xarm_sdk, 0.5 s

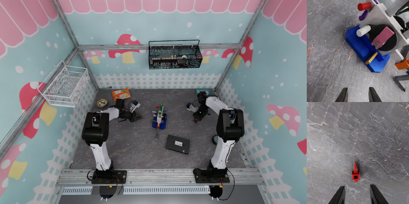R 377 -295 44, 1 2 -100, 70 -71 0, 35. L 384 136 66, 16 -84 -51, -74 -45 51, 28. Camera -125 46 876, 63 -1 -78, -1 -100 0
right.set_servo_cartesian([376.8, -295.5, 43.7, -179.8, -1.2, 44.7])
right.set_gripper_position(317)
left.set_servo_cartesian([383.9, 136.1, 66.4, 135.3, -44.0, -24.1])
left.set_gripper_position(254)

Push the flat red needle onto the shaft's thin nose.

right.set_servo_cartesian([374.1, -295.4, 40.5, -180.2, -0.2, 45.2])
right.set_gripper_position(328)
left.set_servo_cartesian([384.1, 135.9, 66.6, 135.2, -44.1, -24.2])
left.set_gripper_position(258)
